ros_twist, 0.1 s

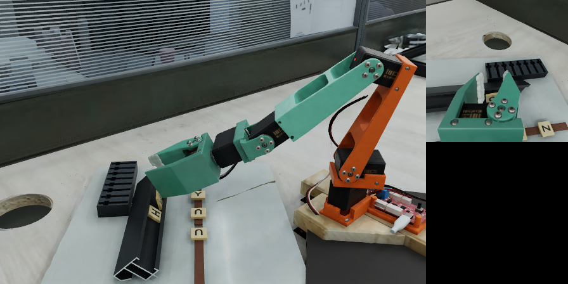R 206 17 72, 89 8 -46, 13 -99 8, 21. Camera 53 400 298, 21 -88 -42, -97 -23 -1

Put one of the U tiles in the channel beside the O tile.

twist: {linear: {x: -0.003, y: -0.044, z: -0.010}, angular: {x: -0.05, y: -0.22, z: -0.18}}
gripper: {position: 0.021}
